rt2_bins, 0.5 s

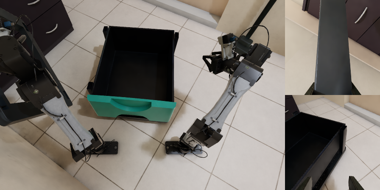R 310 -295 409, 79 45 -42, 45 -89 -10, 50. L 143 475 625, 21 97 12, 51 -1 -86, 41. Camera -179 -5 994, 46 0 -89, 0 -100 0

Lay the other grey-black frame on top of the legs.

0 125 127 128 127 129 131 118 128 128 128 128 127 127 255
